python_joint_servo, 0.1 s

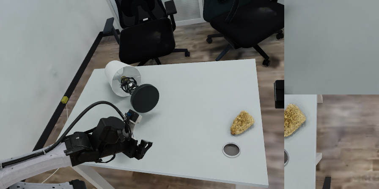R joints -13 76 98 -86 -7 -12, 267 -349 298, 45 2 -89, 2 -100 -2, 92. L joints -48 59 38 -27 -15 -16, 229 123 130, 62 -31 -72, -44 -90 0, 91. Camera -146 -197 805, 61 38 -70, 24 -93 -29
right.servo_j([-0.226, 1.334, 1.711, -1.495, -0.116, -0.203])
right.gripper.move(0.092)
left.servo_j([-0.837, 1.036, 0.661, -0.471, -0.255, -0.272])
left.gripper.move(0.091)

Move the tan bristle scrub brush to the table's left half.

left.servo_j([-0.907, 1.206, 0.751, -0.379, -0.319, -0.323])
left.gripper.move(0.092)
